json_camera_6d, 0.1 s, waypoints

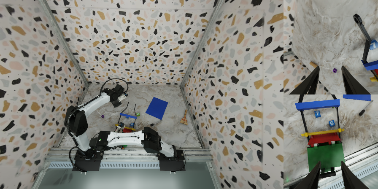R -153 311 719, 17 21 96, 93 28 -23, 49. L -227 74 880, -15 28 95, 55 82 -16, 53. Camera 872, 4 -64 -76
{"right": {"position": [-0.153, 0.311, 0.719], "rotation": [0.317, -0.937, 0.145, 0.932, 0.280, -0.229], "gripper": 0.049}, "left": {"position": [-0.227, 0.074, 0.880], "rotation": [0.823, -0.496, 0.276, 0.548, 0.821, -0.159], "gripper": 0.053}}

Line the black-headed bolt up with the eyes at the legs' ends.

{"right": {"position": [-0.128, 0.284, 0.726], "rotation": [0.440, -0.877, 0.193, 0.882, 0.381, -0.277], "gripper": 0.048}, "left": {"position": [-0.246, 0.062, 0.894], "rotation": [0.732, -0.633, 0.253, 0.673, 0.730, -0.119], "gripper": 0.054}}
